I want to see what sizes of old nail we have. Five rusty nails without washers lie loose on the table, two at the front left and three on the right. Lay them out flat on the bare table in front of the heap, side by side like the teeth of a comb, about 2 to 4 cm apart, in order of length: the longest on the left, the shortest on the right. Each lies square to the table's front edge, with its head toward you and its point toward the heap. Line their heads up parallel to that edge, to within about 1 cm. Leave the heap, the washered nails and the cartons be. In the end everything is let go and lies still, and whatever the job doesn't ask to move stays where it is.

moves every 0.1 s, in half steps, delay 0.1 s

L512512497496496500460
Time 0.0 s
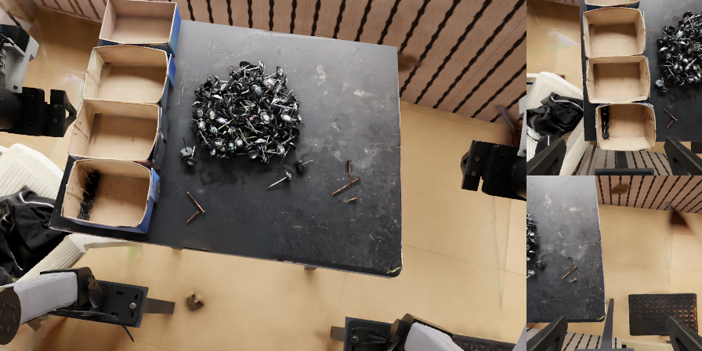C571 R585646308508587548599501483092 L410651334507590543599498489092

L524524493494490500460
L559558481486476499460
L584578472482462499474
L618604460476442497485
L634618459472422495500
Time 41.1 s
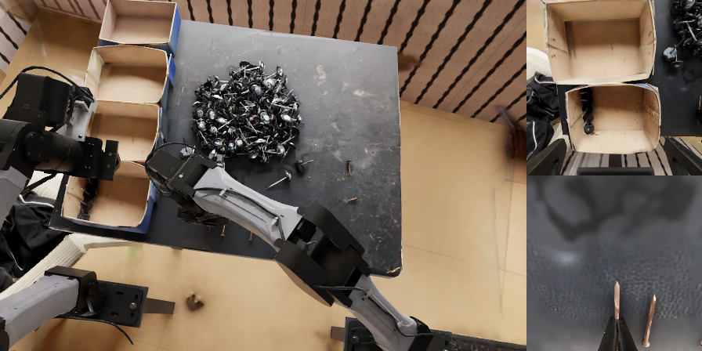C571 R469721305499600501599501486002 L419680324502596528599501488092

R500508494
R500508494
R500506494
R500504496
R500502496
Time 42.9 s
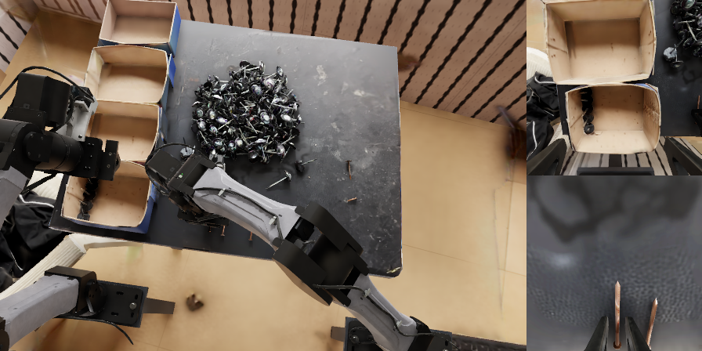C571 R469722305500600500599500486017 L419680324502596528599501488092

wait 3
R502490500
R502480500
R502454500
R502432500
R506408500
R510390501
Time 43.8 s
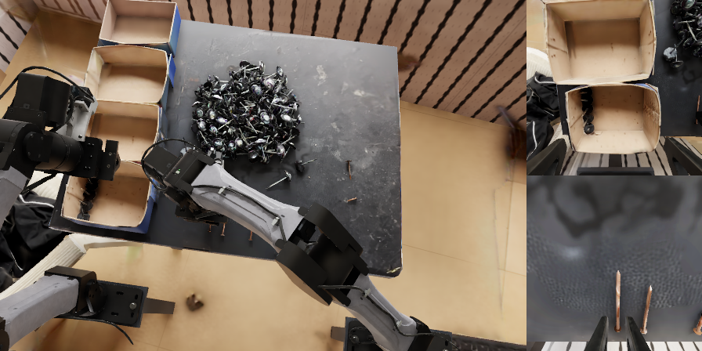C571 R468715306500600500599500486017 L419680324502596528599501488092

R536400506
R560416509498496498500
R601444523498492498510
R628450541500490502510
R655458556504486504505
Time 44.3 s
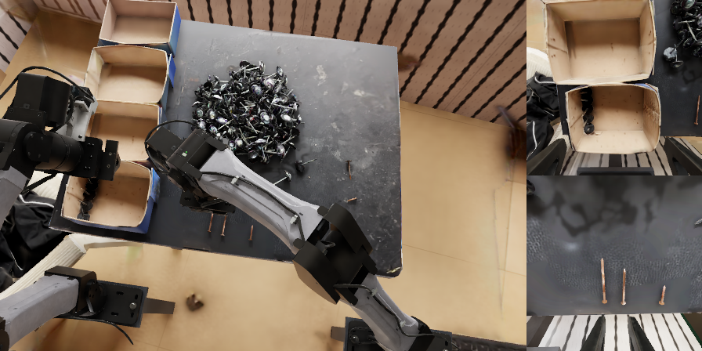C571 R481705309504600496599495485027 L419680324502596528599501488092

R657462570507480510500
R658474576509476512500
R656482580511472513500
R656496580511470513500
R654508578513468511500
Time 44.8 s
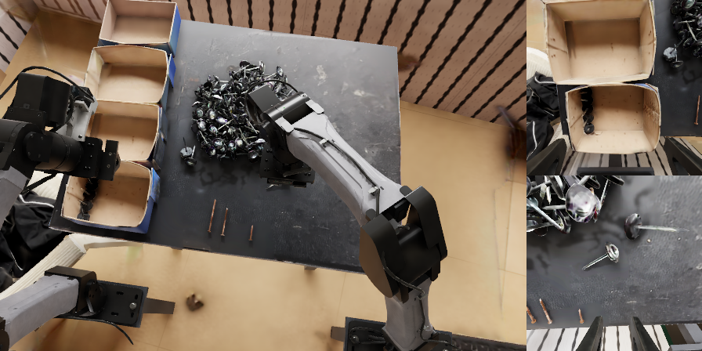C571 R517703322503600493599496488027 L419680324502596528599501488092

R642520573513468511500
R629528567516468509500
R595530557516470509500
R572538548514474507500
R538542534512478505500
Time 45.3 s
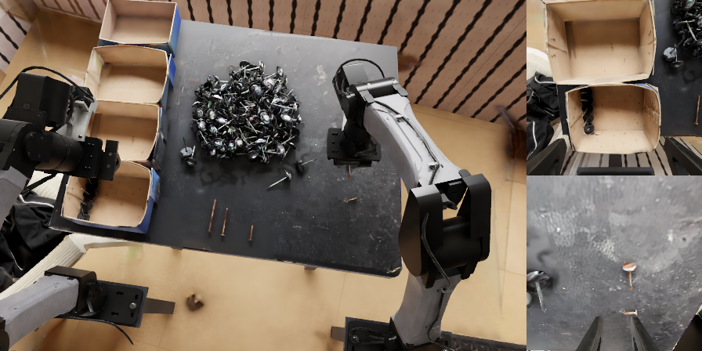C571 R545709333500600495600500496027 L419680324502596528599501488092

R517550521508482502500
R501544512506486502500
R497534512508490502500
R497520512508492502500
R498514508508494502500
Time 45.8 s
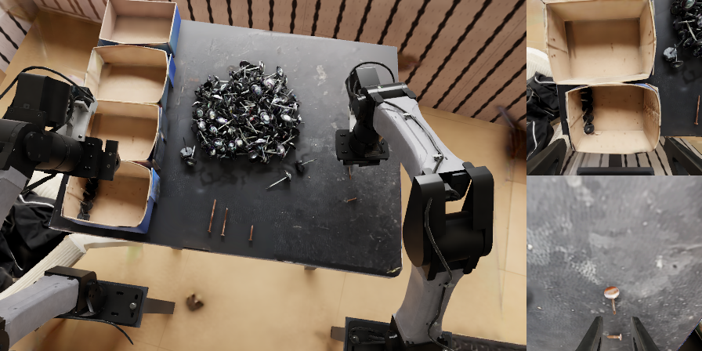C571 R547716335500600496600501501027 L419680324502596528599501488092

R498512508506494502500
R498512504506494502500
R498510504506494502500
R498510504506494502500
R498504504504496500500
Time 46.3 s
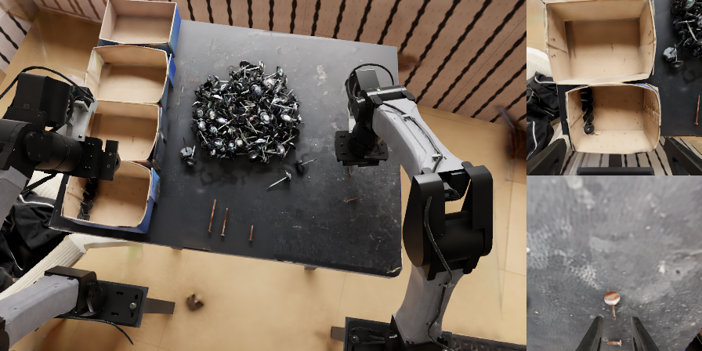C571 R547717335499600497600501503027 L419680324502596528599501488092

R498498508
R498496504
R500496502
R500496500
R500496500
